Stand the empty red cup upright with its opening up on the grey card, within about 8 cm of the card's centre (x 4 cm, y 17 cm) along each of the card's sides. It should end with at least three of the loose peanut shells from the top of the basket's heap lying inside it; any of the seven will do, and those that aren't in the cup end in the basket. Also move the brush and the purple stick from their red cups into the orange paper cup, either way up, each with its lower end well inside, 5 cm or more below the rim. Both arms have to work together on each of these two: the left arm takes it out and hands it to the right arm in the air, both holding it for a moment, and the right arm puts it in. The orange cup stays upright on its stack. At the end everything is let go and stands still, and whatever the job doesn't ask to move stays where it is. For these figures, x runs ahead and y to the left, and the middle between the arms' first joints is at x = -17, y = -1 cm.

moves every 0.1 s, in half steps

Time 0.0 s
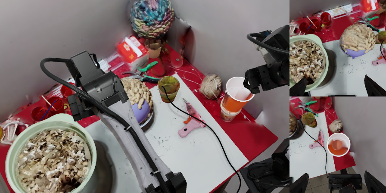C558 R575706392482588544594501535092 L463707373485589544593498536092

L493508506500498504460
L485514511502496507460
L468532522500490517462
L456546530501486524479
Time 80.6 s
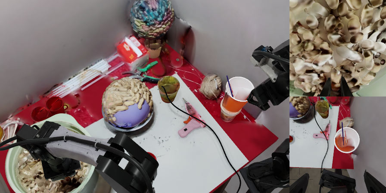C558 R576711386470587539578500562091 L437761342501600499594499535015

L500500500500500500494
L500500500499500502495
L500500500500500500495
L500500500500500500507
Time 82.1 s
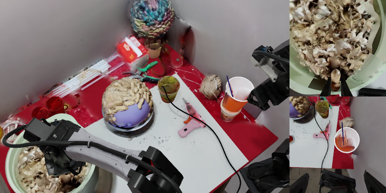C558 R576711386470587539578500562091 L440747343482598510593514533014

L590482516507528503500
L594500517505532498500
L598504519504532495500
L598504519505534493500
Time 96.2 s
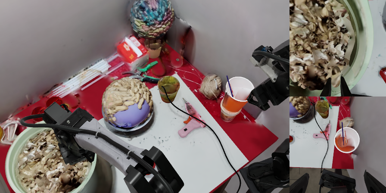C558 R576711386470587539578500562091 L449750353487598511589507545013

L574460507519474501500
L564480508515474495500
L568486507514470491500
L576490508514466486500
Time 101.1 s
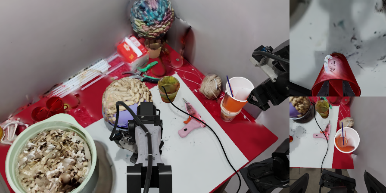C558 R576711386470587539578500562091 L498771356501600499549500587020

hold
hold
hold
L500494500502500501500
L500488500506500500500
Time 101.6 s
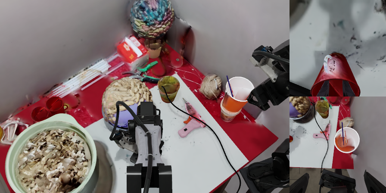C558 R576711386470587539578500562091 L498771356500600500549500587020

L498472499515500499500
L498458499523500501500
L502438494526500499500
L507428492525500501500
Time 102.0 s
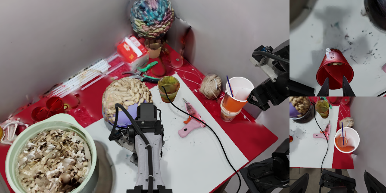C558 R576711386470587539578500562091 L498764356500599512549489587020

L521414491522500500540
L535406488515498499540
L541416484509496499522
L543428482504494500505
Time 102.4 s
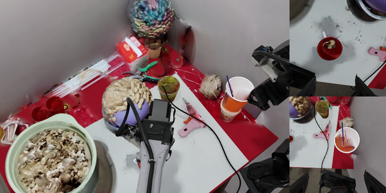C558 R576711386470587539578500562091 L505748353501598519552483584062

L532452484502490501500
L521468491503488499500
L507486494502490501500
L500494496500492500500
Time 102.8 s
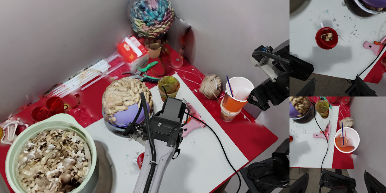C558 R576711386470587539578500562091 L509743352501598520550482585063

L497498497
L497498497
L498500495
L498500495
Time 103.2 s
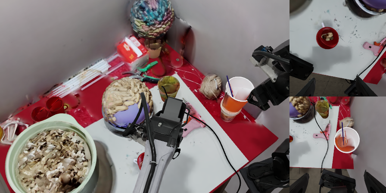C558 R576711386470587539578500562091 L509743352501598520548482586063

L497500497
hold
hold
hold
hold
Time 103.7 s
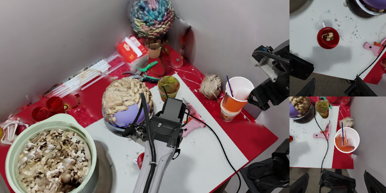C558 R576711386470587539578500562091 L509743351501598520548482586063

hold
hold
hold
hold
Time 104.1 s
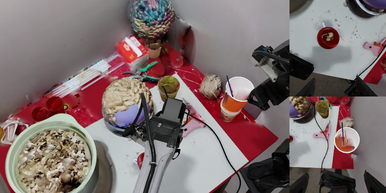C558 R576711386470587539578500562091 L509743351501598520548482586063

hold
hold
hold
hold
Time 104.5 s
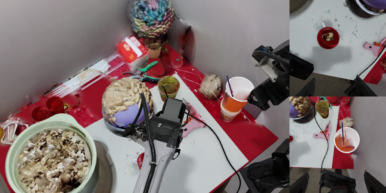C558 R576711386470587539578500562091 L509743351501598520548482586063

hold
hold
hold
hold
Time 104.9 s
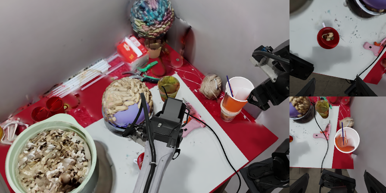C558 R576711386470587539578500562091 L509743351501598520548482586063

done
